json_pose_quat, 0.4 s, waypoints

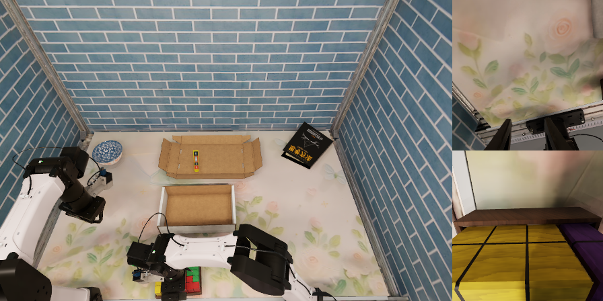R 93 78 22, 0 -1 -100, 100 7 0, 90. L 229 320 170, 1 0 -100, -33 -95 0, 36. Camera -119 -62 895, 64 -1 -77, -1 -100 0
{"right": {"position": [0.093, 0.078, 0.022], "rotation": [0.002, 0.683, 0.730, -0.004], "gripper": 0.090}, "left": {"position": [0.229, 0.320, 0.170], "rotation": [0.002, -0.986, 0.165, -0.003], "gripper": 0.036}}

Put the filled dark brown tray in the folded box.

{"right": {"position": [0.091, 0.078, 0.022], "rotation": [0.002, 0.683, 0.731, -0.007], "gripper": 0.064}, "left": {"position": [0.229, 0.320, 0.171], "rotation": [0.000, -0.986, 0.164, 0.000]}}
